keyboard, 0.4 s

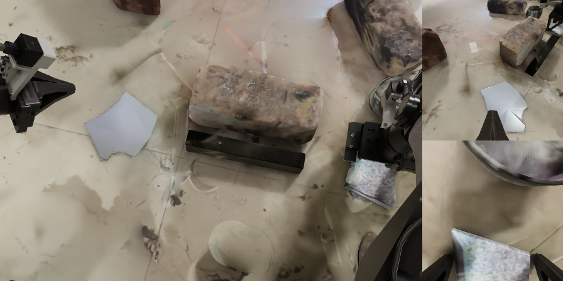R 305 740 260, 4 99 14, 98 -1 -21, 92. L -234 605 326, 77 51 39, 46 -1 -89, 0. Camera 755, 0 93 36, 100 0 0

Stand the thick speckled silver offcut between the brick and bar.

R> r1 x4
